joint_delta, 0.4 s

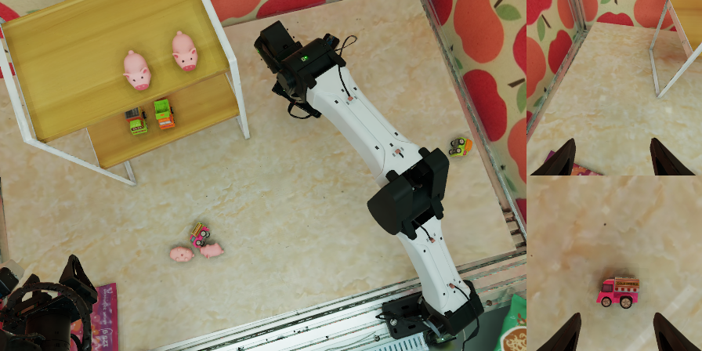R joints 19 149 142 -75 19 67, 514 -179 63, 23 -26 -94, -75 -66 0, 70. L joints 10 46 33 -22 1 0, 278 352 182, 81 14 -57, 18 -98 0, 69. Camera 235 -2 769, 18 -5 -98, -27 -96 0

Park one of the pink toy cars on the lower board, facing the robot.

R480500414604492459501 L500500500500500499501
